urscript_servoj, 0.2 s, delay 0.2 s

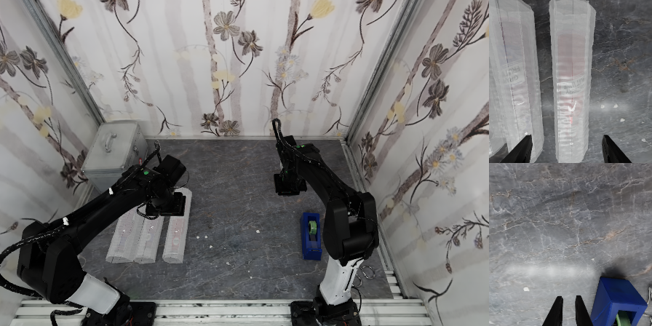R joints 14 105 88 -66 1 12, 358 -212 122, 12 1 -99, 5 -100 0, 14. L joints -27 89 73 -66 -4 -29, 278 179 137, 18 1 -98, 1 -100 -1, 67. Camera -125 -56 883, 63 -1 -77, 0 -100 1
servoj([0.2484, 1.8278, 1.5377, -1.1547, 0.0217, 0.2012]) # right
rq_move(217) # right
servoj([-0.4763, 1.5453, 1.2765, -1.1437, -0.0758, -0.5017]) # left
rq_move(73) # left

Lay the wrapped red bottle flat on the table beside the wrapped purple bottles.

servoj([-0.4784, 1.5398, 1.2875, -1.1220, -0.0773, -0.5044]) # left
rq_move(74) # left
